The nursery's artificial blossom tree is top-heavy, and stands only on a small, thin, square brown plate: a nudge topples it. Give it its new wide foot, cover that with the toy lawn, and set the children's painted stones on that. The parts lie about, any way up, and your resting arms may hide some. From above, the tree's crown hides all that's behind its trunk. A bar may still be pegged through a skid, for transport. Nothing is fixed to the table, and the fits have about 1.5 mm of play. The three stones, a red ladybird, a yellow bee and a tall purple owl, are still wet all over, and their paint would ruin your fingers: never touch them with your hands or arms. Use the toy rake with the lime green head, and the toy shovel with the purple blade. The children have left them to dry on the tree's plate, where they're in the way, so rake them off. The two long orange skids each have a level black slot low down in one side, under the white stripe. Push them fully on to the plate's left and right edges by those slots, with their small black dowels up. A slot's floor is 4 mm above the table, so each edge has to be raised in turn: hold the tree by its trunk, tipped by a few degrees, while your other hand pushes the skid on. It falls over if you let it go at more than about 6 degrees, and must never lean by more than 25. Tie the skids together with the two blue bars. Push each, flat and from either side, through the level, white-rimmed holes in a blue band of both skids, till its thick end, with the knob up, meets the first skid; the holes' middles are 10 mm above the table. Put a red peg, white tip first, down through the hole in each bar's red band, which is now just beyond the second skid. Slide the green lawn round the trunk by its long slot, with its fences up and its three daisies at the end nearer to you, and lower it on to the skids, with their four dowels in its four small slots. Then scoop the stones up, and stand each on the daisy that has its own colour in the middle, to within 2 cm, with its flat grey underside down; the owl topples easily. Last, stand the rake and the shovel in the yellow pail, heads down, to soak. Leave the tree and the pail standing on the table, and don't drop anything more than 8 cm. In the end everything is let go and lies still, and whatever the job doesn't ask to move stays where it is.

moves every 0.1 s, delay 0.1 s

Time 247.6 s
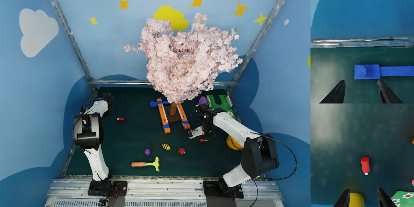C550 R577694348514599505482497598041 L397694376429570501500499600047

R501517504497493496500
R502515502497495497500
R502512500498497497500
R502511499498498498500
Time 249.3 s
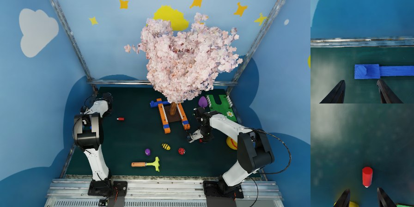C550 R578703348517599502473502596041 L397694375429571501500499600047

R500514506
R500512505
R501510504
R502509504
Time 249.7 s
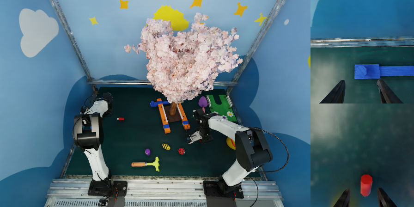C550 R578708349517599504470501596041 L397694375429571501500499600047

R502509504
R503509504
R502509503
R502507502
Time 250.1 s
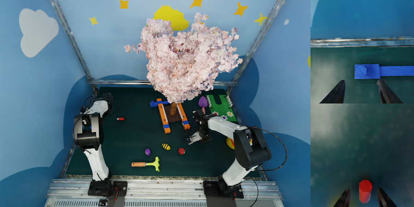C550 R578711350517599504470501595041 L397694375429571501500499600047

R502504502
R502501503
R502500502
R502500502
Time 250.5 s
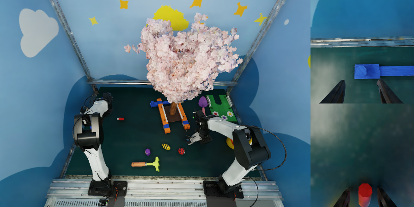C550 R578712350516599505470500595041 L397694375429571501500499600047

R502500501
hold
R500500501500500501460
R499500501500500501460
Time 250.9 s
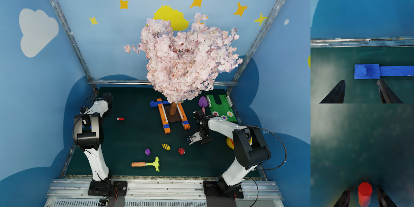C550 R579712350516599505471500596030 L397694375429571501500499600047

R499500500500500501480
R499500500500500500484
R499500500500500501484
R499500500500500501484
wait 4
R499486500
R499471500
